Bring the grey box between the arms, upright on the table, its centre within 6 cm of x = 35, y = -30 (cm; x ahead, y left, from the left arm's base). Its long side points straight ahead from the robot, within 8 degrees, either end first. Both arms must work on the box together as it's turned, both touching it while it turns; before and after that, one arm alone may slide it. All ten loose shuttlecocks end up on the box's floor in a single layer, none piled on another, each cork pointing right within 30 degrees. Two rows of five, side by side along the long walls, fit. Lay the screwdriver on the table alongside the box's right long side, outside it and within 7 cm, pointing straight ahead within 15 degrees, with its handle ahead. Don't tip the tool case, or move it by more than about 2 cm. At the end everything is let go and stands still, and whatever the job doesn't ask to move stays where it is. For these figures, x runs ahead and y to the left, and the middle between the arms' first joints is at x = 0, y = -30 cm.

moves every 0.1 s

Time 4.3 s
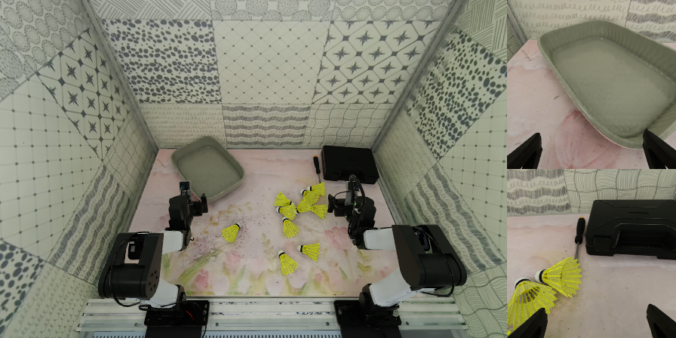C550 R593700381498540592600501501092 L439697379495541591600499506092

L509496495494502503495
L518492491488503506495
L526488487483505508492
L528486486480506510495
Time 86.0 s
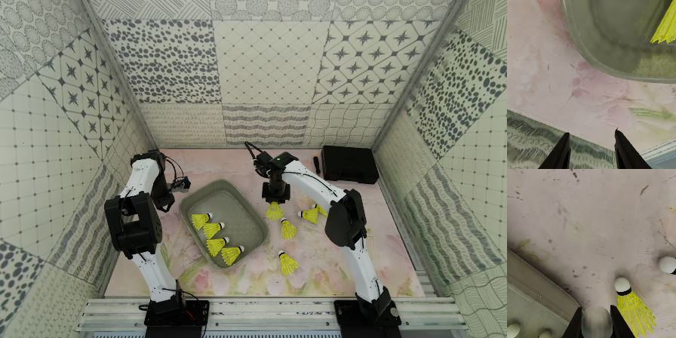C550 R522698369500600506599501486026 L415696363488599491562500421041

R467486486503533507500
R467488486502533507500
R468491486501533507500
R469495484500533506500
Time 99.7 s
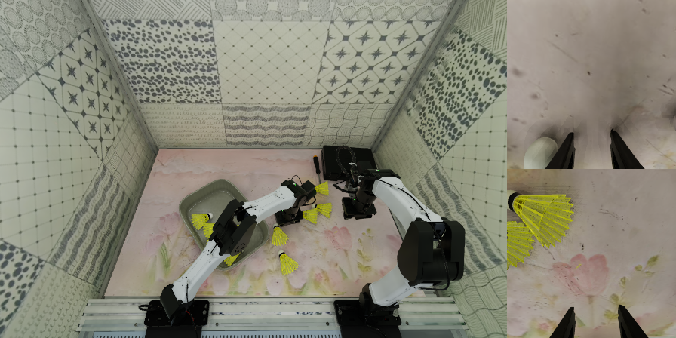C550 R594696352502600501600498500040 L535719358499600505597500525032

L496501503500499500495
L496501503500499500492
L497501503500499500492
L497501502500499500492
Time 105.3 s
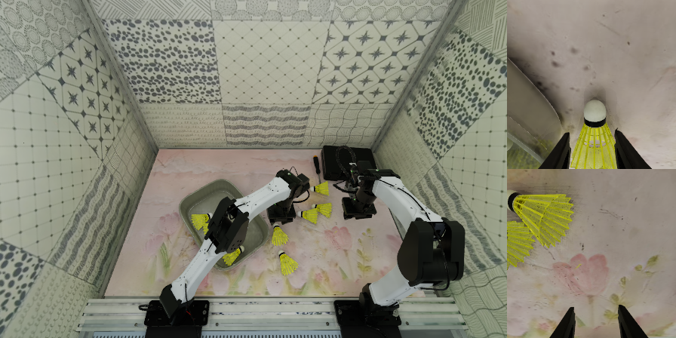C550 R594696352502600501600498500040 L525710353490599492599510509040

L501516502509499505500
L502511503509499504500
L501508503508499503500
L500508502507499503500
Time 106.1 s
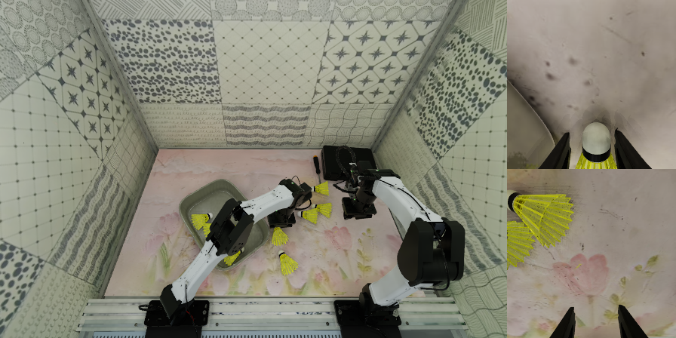C550 R594696352502600501600498500040 L525717354484599500598516510040

L499508498504500503500
L500506498503500503495
L500504498503499502495
L500502499502499502494
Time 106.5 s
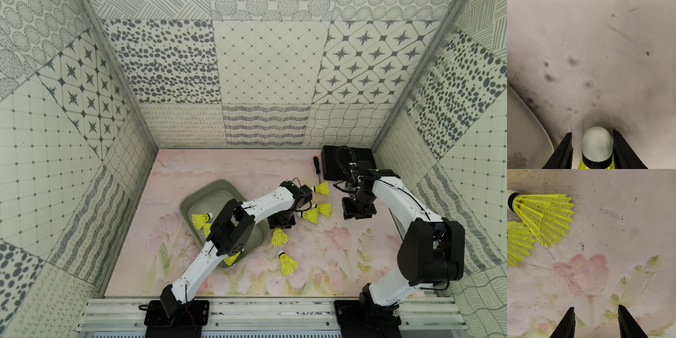C550 R594696352502600501600498500040 L524718353482598501598517510036

L500502499
L500502498
L500502498
L500503498
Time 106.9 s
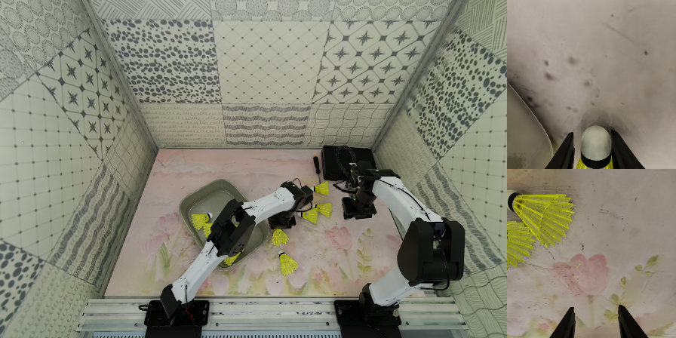C550 R594696352502600501600498500040 L525718353482598503598518511034

L499503499
L499503500500500500495
L499503500500500500495
L499502500500500500492
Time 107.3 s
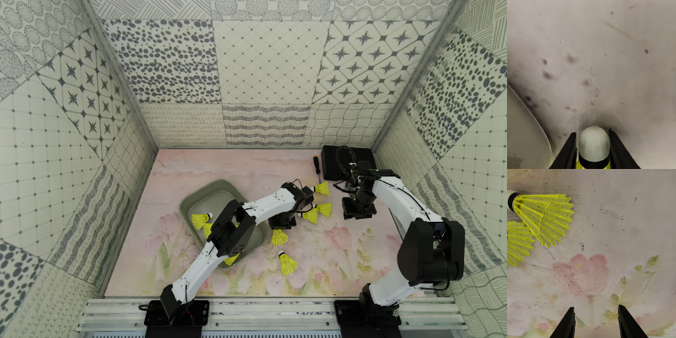C550 R594696352502600501600498500040 L525718353481598503598518511028

L499501500500500500492
L498501500500500500492
L498500500499500501492
L498500500499500501495
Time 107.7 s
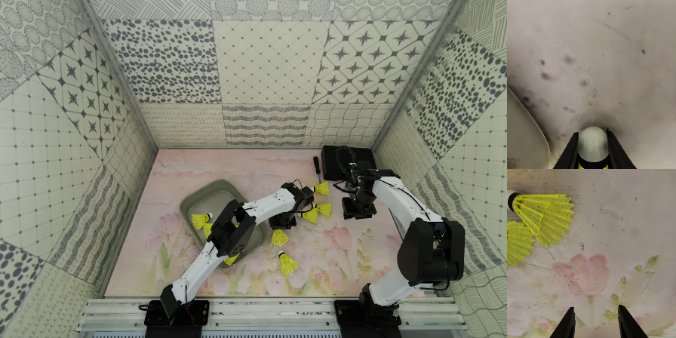C550 R594696352502600501600498500040 L525718353482598504598518511025

L498500500499500501495
L498500500499500501506
L498500500
L498500499
L498500499
L498500499
hold
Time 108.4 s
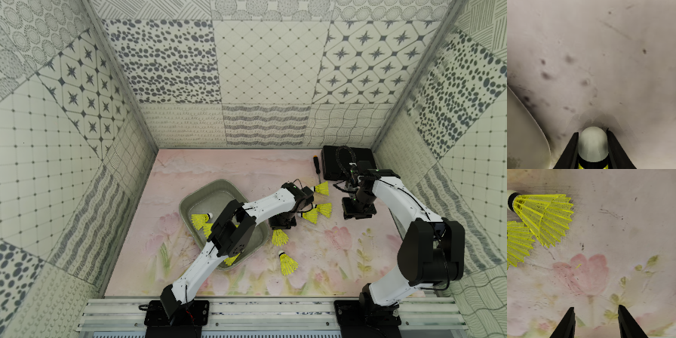C550 R594696352502600501600498500040 L525718353481598503598518511025

L499485499501501499500
L499470499503501497500
L500448500505501494500
L503426503508501490500
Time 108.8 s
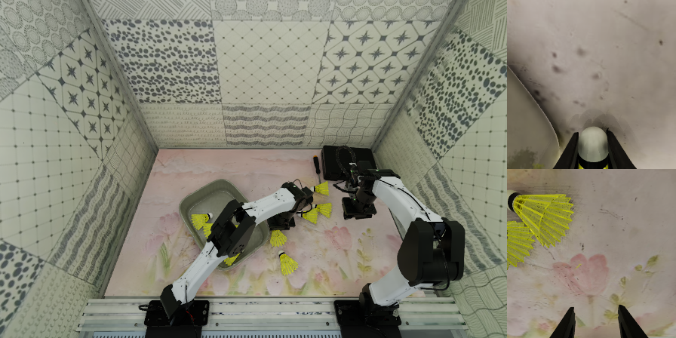C550 R594696352502600501600498500040 L523716352479598501597521511025

L505429505509501489500
L497423509510504488500
L485425510508508489500
L472442513506513492500
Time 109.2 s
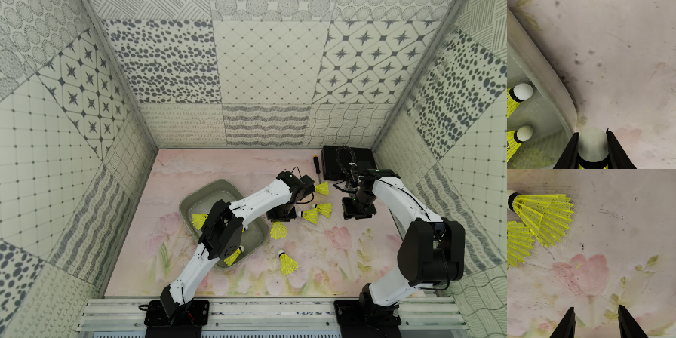C550 R594696352502600501600498500040 L522698353487599508599513507025

L463457518504516493500
L458472520503518495500
L476482517503515494500
L482486516503517493500
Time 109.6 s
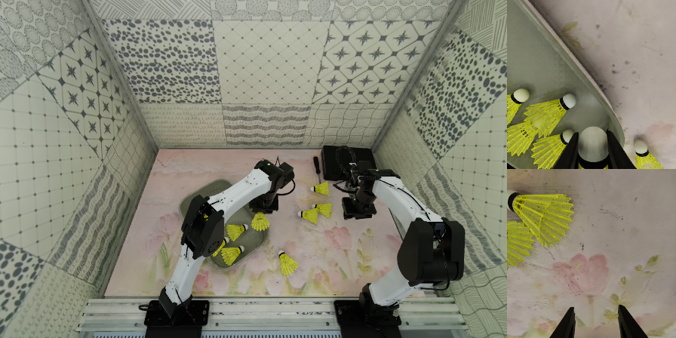C550 R594696352502600501600498500040 L507693358486599507599514496025

L481487518504518493500
L474486518503520492500
L481483518505515491500
L480483520506516491500
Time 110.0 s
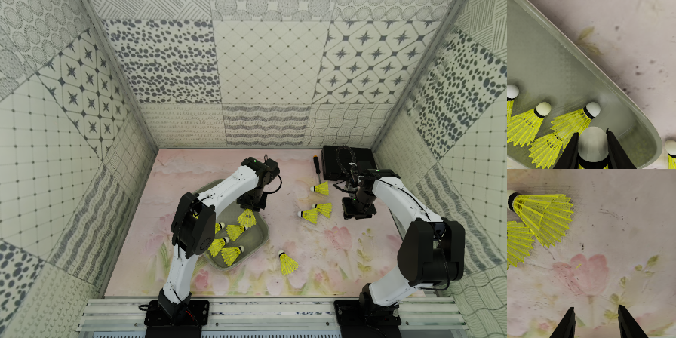C550 R594696352502600501600498500040 L497695361486599505597514482025

L480484519505519492500
L474486520504521492500
L483485518505516492500
L480485519506516492500
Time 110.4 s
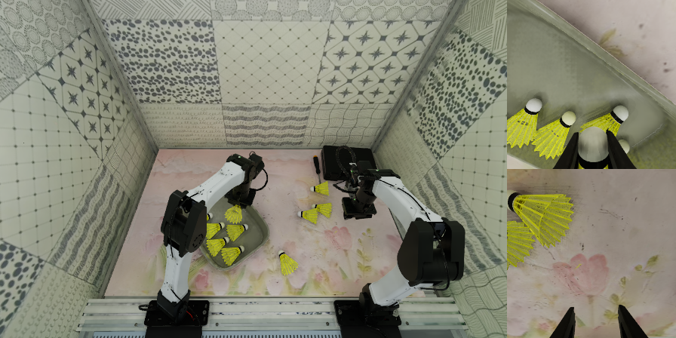C550 R594696352502600501600498500040 L486696365488599503594513469025

L479486519506519492500
L473486521506521492500
L481485519507516493500
L480485520507517493500
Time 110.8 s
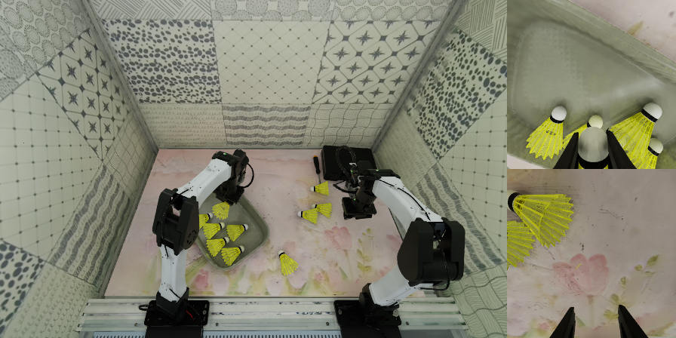C550 R594696352502600501600498500040 L476697369489599502589510456025

L479486520507519493500
L472486522506521493500
L479485519507516493500
L478486520507517494500
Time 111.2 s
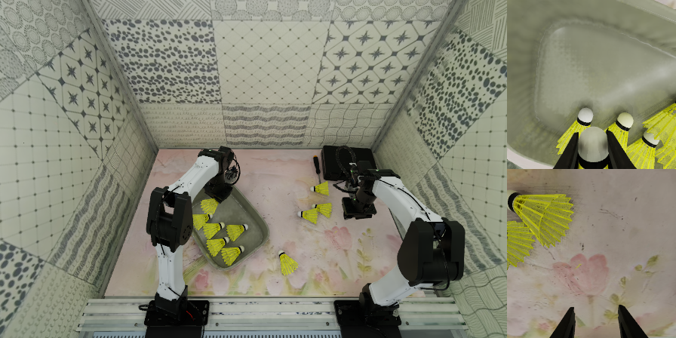C550 R594696352502600501600498500040 L465697373491600501583508444025

L479488521507519494500
L474490523507521494500
L481490521508516494500
L482500522508515494500
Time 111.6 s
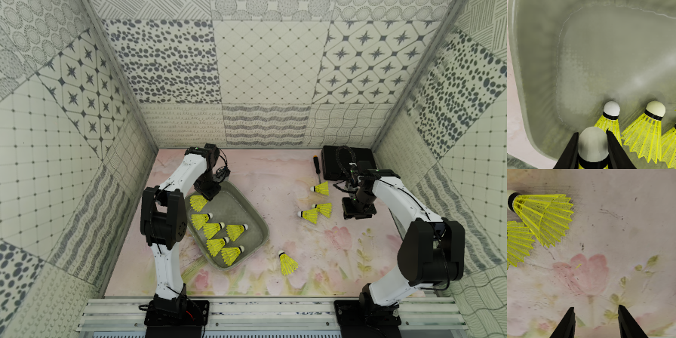C550 R594696352502600501600498500040 L455698376492600501574506433025

L486510523507516494500
L487515522506516494500
L491522518505512495500
L496523516506509495500
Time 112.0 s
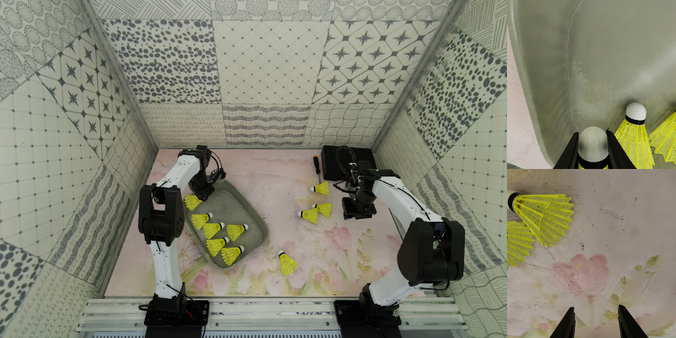C550 R594696352502600501600498500040 L449704378494600500566505425025

L504515514507507495500
L507512515508505495500
L506511515508503495500
L506511514508502495500
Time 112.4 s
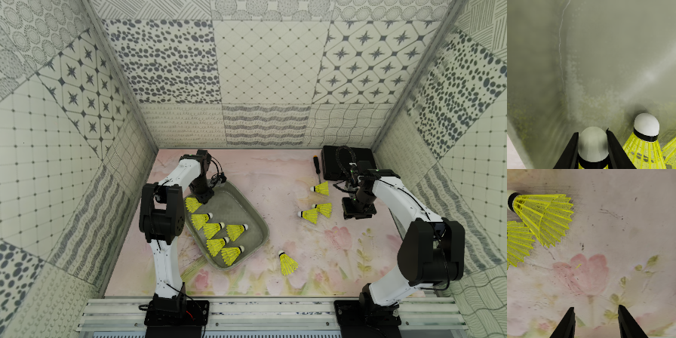C550 R594696352502600501600498500040 L449710378494600501563505423025

L506509512507502495500
L506506513507501495500
L506505513507501495500
L506505512507501495500
